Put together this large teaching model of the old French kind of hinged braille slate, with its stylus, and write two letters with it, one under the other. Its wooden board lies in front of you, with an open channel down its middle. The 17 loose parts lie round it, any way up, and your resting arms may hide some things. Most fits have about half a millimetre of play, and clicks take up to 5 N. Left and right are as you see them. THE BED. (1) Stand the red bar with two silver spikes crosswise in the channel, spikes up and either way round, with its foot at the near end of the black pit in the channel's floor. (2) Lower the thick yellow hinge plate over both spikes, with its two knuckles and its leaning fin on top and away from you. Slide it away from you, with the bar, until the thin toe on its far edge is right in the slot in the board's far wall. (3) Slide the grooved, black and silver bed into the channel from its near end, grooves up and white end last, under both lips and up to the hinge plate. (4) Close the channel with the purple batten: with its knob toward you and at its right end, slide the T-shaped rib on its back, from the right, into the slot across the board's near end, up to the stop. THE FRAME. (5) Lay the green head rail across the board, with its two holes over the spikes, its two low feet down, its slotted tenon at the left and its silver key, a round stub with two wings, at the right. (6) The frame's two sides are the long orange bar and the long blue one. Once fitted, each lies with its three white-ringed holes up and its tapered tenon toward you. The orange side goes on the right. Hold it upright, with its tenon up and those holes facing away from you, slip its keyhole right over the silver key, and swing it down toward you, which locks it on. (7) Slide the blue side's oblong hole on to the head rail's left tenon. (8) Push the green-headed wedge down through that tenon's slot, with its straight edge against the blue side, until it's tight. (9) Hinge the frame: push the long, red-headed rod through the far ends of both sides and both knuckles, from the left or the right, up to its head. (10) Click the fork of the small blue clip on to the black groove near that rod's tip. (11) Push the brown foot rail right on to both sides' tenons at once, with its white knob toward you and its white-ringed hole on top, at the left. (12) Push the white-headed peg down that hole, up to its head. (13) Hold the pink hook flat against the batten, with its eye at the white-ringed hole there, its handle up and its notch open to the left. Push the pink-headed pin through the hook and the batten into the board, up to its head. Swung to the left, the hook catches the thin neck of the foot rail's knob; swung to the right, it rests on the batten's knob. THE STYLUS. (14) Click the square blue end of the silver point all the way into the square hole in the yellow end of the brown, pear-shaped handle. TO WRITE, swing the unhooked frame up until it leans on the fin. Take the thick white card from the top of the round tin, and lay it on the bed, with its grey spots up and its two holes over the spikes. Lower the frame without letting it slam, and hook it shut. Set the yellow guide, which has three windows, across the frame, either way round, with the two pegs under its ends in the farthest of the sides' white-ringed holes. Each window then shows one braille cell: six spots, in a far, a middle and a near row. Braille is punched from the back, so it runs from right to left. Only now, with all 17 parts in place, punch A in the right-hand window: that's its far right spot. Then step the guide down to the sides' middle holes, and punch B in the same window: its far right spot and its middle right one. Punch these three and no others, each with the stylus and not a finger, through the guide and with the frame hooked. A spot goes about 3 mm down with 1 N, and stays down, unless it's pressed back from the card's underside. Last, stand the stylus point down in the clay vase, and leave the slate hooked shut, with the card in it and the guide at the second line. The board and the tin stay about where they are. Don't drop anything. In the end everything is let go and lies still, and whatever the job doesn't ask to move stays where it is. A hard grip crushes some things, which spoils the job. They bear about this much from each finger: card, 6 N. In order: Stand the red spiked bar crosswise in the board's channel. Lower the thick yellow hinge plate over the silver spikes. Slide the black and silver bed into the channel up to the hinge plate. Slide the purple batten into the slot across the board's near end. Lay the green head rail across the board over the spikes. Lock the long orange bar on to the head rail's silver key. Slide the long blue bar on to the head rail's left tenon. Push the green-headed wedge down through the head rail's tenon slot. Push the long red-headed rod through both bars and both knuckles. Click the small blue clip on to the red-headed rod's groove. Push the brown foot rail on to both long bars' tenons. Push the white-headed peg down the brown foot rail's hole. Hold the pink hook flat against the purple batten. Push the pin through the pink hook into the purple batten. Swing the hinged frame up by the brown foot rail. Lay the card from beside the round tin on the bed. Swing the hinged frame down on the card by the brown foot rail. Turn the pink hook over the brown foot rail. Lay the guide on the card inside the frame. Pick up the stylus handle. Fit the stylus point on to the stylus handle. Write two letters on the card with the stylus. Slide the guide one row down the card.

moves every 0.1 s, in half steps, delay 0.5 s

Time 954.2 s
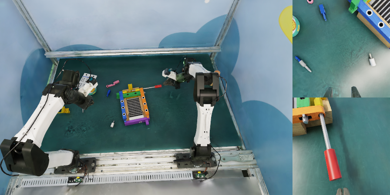C558 R524726414420559507505495600000 L429693361522591535585500447021

R493522493491500507500
R493522493491500505500
R495524492492500503500
R497524492492500503500
R497526492492500503500
R497526492492500503500
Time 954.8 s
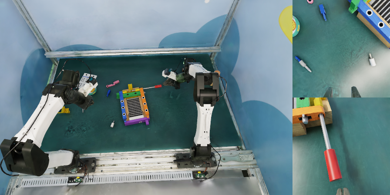C558 R524726413419559507505495600000 L429693361522591535585500447021

R497526492492500503500
R497526492492500501500
R497526492492500501500
R497526492492500501500
R497526492492500501500
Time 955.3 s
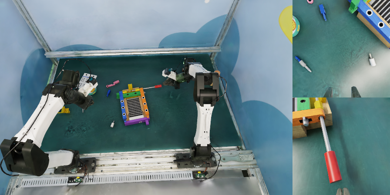C558 R524725413418558507505496600000 L429693361522591535585500447021

R497526492492500501500
R497526492492500501500
R499520494494500501500
R500508496
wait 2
R498498500
R494498499
